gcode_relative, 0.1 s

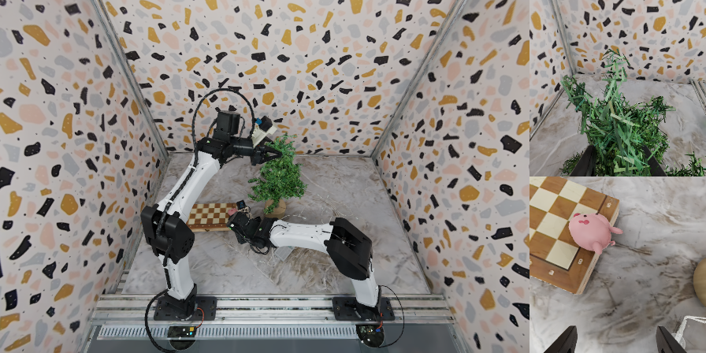R 275 110 65, 59 21 -78, 41 -91 6, 64. L 395 6 374, 15 -95 -26, -99 -16 1, 30. Camera -130 67 873, 64 -3 -77, 0 -100 4

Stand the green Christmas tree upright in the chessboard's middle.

T1 G91 G1 X-5.4 Y-1.7 Z4.3 A1.9 B-2.4 C1.8 S64.3
T2 G91 G1 X-0.2 Y0.1 Z2.9 A0.0 B0.0 C0.0 S0.0
